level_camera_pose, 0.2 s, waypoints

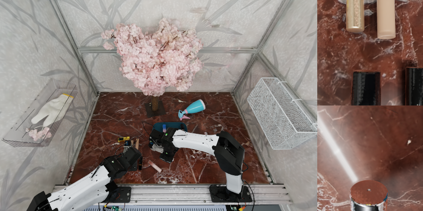R 52 828 293, 2 100 -2, 43 1 90, 21. L -161 828 273, 2 88 47, 100 -2 0, 21. Camera 889, 0 77 63, 100 0 0
R513707323502600498543501590021 L460707318502588547600498500021

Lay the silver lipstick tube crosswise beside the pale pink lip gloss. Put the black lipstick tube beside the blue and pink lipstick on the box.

R516709325501600499519501598016 L460707318502588547600498500017
